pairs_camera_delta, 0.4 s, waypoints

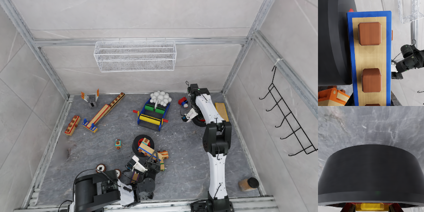R 268 58 997, 41 45 79, -32 -74 59, 39. L -24 247 825, 18 -74 65, 33 -57 -75, 31. Camera 912, 2 -61 -79

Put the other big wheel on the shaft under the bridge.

R: position x=-58 y=-14 z=-50 rotation rx=+5.7 ry=-8.2 rz=-4.7 grip=-39 | L: grip=-31
